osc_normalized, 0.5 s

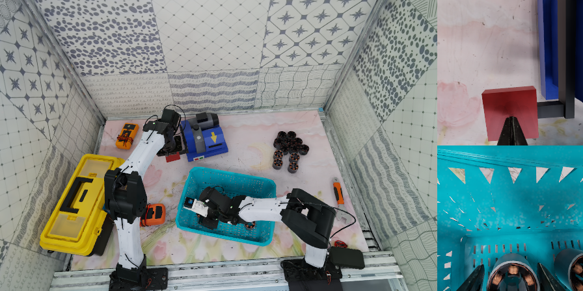R 214 81 32, 21 54 -81, 95 -31 5, 55. L 466 199 114, 29 6 -95, 14 -99 -2, 2. Camera -108 22 995, 56 -2 -83, -6 -100 -1

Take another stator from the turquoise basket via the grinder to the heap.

[-0.002, 0.000, 0.002, 0.006, -0.003, 0.007, 0.29, 0.000, 0.000, 0.000, 0.000, 0.000, 0.000, 0.96]
